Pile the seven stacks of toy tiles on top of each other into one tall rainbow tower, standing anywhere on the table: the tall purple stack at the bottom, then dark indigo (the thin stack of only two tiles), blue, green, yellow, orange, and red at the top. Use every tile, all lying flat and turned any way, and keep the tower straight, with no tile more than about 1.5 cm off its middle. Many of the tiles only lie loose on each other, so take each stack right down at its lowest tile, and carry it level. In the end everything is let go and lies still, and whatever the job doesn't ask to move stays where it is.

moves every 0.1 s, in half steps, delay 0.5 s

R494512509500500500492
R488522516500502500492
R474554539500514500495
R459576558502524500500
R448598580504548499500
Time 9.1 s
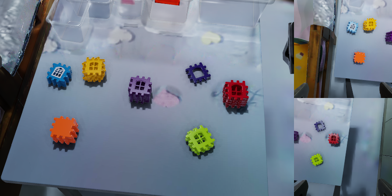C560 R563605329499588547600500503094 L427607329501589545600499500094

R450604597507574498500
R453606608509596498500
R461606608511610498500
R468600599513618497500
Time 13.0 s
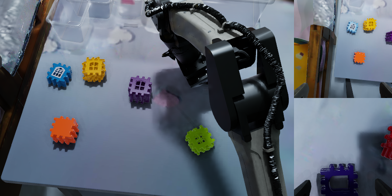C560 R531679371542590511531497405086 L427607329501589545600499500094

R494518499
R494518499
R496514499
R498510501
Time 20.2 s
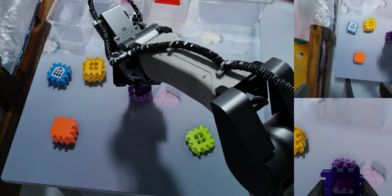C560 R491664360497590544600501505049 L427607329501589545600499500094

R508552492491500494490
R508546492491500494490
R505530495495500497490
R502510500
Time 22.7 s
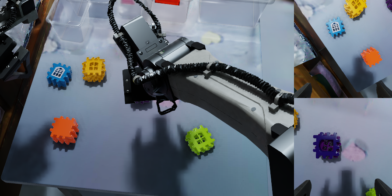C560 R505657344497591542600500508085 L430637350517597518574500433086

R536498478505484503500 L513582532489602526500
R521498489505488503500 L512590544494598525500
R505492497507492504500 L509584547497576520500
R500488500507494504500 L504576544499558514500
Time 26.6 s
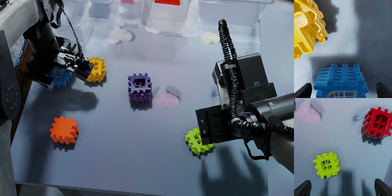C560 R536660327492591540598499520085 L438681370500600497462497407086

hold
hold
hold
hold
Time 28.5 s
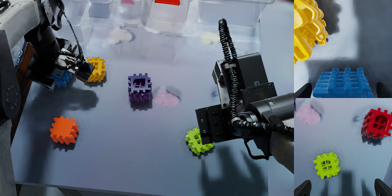C560 R536660327492591541598499520085 L438683371500600499462499408086

L499504494496500499460
L499504494
L499490494
L499478494
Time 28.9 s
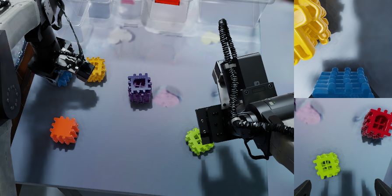C560 R536659327492591541598499520085 L438683372499600500462500408050

L503440488496498501490
L508402485496494501490
L529378466498478500490
L550364448502460500490
L575374421502436500490
L590384409504416501490
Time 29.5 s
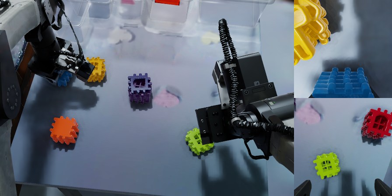C560 R536659327492591541598499520085 L438682371499600499462498408050

L599404423504402501490
L602420445504394501490
L606428478506388499490
L612428498506386499490
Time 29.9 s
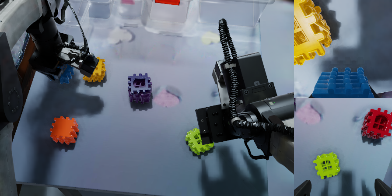C560 R536659327492591541598499520085 L443673367499600496469496405050

L614434515508394500490
L612462513504404499490
L589494491498426501490
L568504482496442501490
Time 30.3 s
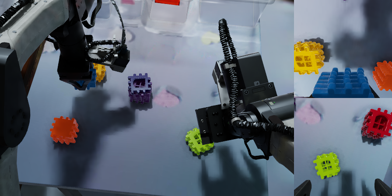C560 R536659327492591541598499520085 L463664355498600494512494401050

L542494488500460500490
L529484499505472497490
L515474506507480496490
L508474508507486496490
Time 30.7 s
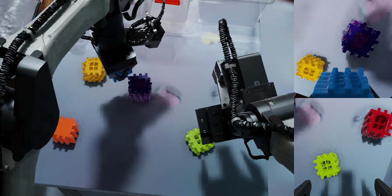C560 R536659327492591541598499520085 L481659359499600499547499411050

L506474510507490496490
L506474510507492496490
L506474510507492496490
L506474510507492496490
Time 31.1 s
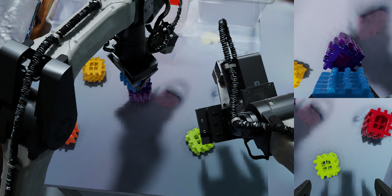C560 R536659327492591541598499520085 L488663355497600495560498420050

L506474510507494496490
L506474510505496497490
L504478507
L500486500
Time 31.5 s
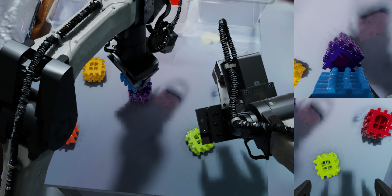C560 R536659327492591541598499520085 L488663355497600495562498422050

L496500493
L494502490
L496502493
L497502495
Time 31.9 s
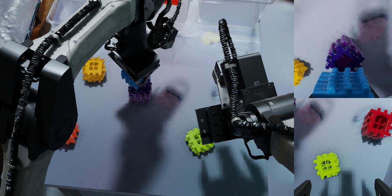C560 R536659327492591541598499520085 L490660357500600499564500423050

L499502498
hold
hold
L502510500
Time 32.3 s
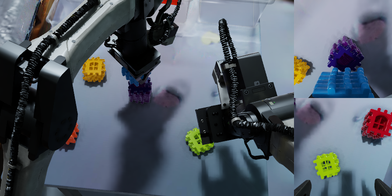C560 R536659327492591541598499520085 L489660357499600498565499424050

L503516503
L505528503
L507538506
L508546508
L513546514
L513544515505500497490
L513540515505500497490
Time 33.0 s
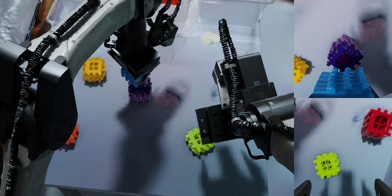C560 R536659327492591541598499520085 L489660356499600497565499424050

L511534515
L511528515
L511524513
L510524511
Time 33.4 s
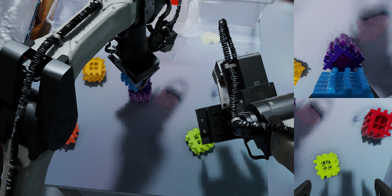C560 R536659327492591541598499520085 L489664355498600496564498424050

L508522510
L508522510
L506520508
L505516505
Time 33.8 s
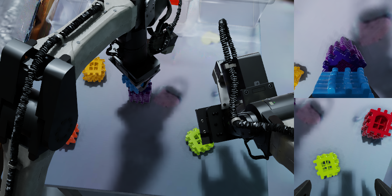C560 R536659327492591541598499520085 L489666356498600497564499423050

L503508503
hold
hold
hold
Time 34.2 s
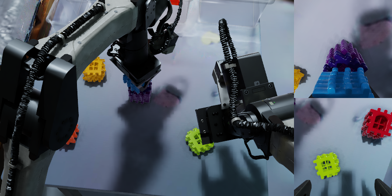C560 R536659327492591541598499520085 L490667357499600498564499423050

hold
L499498498500500500537
L499498498500500500537
L495486495500500500531
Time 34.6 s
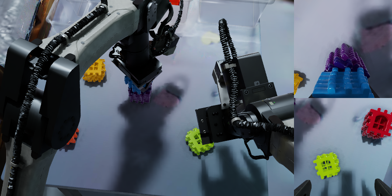C560 R536659327492591541598499520085 L490669357499600498564499424050

L491472494
R494510501500498500500 L477438484
R486518499500496500500 L461404474
R467538498500474500500 L426378466508488494500
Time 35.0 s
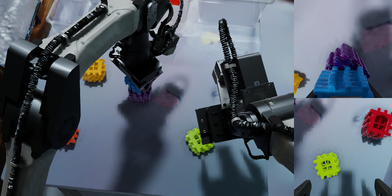C560 R536659327492591541598499520085 L490669357499600498564499424069

R451560498500456500500 L398360463515474487500
R444578495500446500500 L377378466524452479500
R442580492498446501500 L381408475531434475500
R455560497501460504500 L399442484538426472500
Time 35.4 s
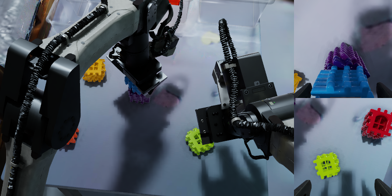C560 R536659327492591541598499520085 L490669356498600497564499424086

R465542502503470505500 L418454501546422472500
R474530498503480505500 L419452513553422476500
R479526495501486502500 L412448522559422479500
R484526490500490502500 L413448526553436486500
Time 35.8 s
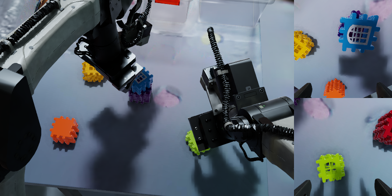C560 R532666327487592538594499535085 L474653350502600503575500434086

R486526488498492501500 L415452527543450492500
R487528486496492501500 L435460530534470496500
R487526486496492501500 L453470524525482498500
R491522487496494501500 L471472520520490501500
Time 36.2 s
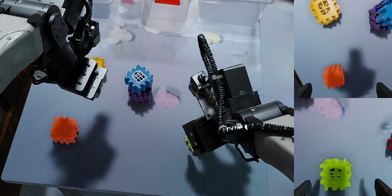C560 R529669328482591538589499545085 L459651343507598518594500467086

R493512494 L481470518518494500500
R496504499 L486466517518496500500
L486468515518496500500
L486468513516496500500
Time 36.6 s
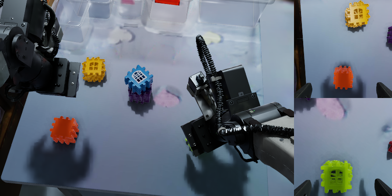C560 R528671328481590538588498547085 L448649343505594532599498490086

L486468513516496502500
L489470512514496501500
L493480511510498502500
L494490507
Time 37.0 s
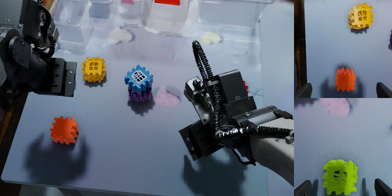C560 R527672327480591537587500549085 L447649344505594534600498491086

L495496505
L497498503
hold
hold
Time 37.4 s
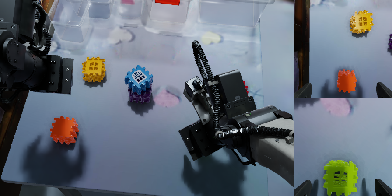C560 R527673327480591537587500549085 L446646345504592539600499492086

hold
R500508498
R499516496
R499526496
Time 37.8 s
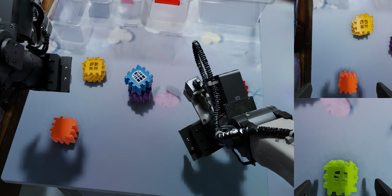C560 R527673327480591537587500549085 L445645346503591541600499493086

R498530501
R496530507
R495526511505502503500
R494518515507502504500
R496512516507502504500
R496506516507502504500
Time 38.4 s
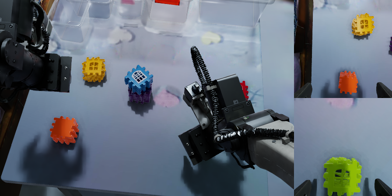C560 R527676325480592534587500549085 L445645346503591541600500493086

R497502514507502504500
R497500512
R498500508
R499500506
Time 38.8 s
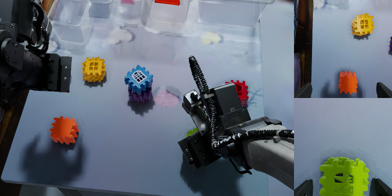C560 R527682324481592533587500550085 L445645346503591541600500493086

R501500504
R501500504
hold
hold
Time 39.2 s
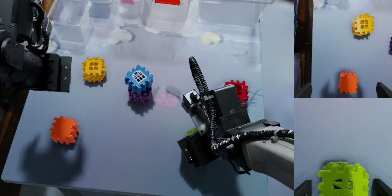C560 R527682325480591536587500550085 L445645346503591541600500493086

hold
hold
R502500500498502500460
R500500500498502500460
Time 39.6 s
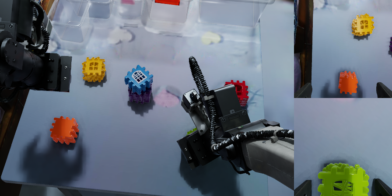C560 R526682325479591537587500550085 L445645346503591541600500493086

R500500498498500500460
R502500499498502500460
R502500499498502500460
R500500498498500500460
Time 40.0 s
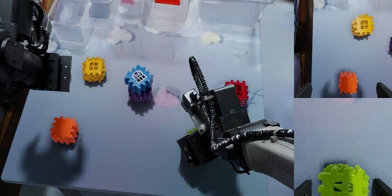C560 R526682326479591537587500550076 L445645346503591541600500493086

R500484500
R500470500
R481436518
R460400536
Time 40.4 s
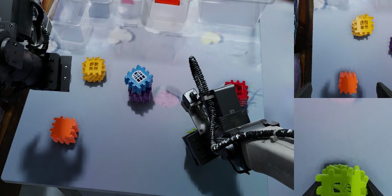C560 R526682326479591537587500550057 L445645346503591541600500493086

R435374564506498501490
R421370571506498499490
R419388571
R422408567496502493490
R424428568494502492490
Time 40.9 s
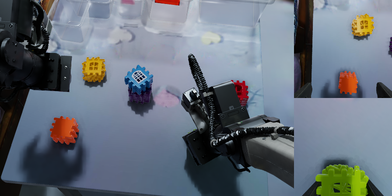C560 R525680326480592534587501550057 L445645346503591541600500493086

R425440570496502493490
R436466561498502493490
R445488550498502491490
R466500531498504491490
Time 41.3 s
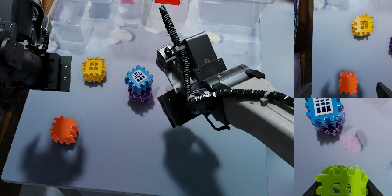C560 R510660340475589537585502553057 L445645346503591541600500493086

R476502523502504492490
R490492514503504495490
R495484511505502497490
R495480511507502498490
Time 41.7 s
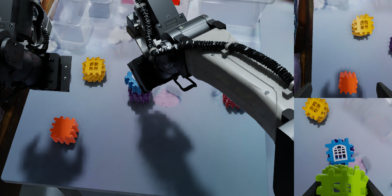C560 R497652352475590535584503553057 L445645346503591541600500493086

R495480511507500498490
R497482512507500498490
R495482511507500498490
R496484509507500498490
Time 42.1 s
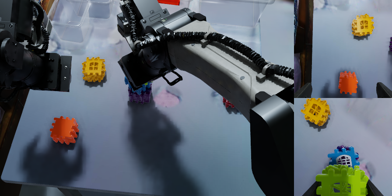C560 R493655355477592532585503553057 L445645346503591541600500493086

R497492503
hold
hold
hold
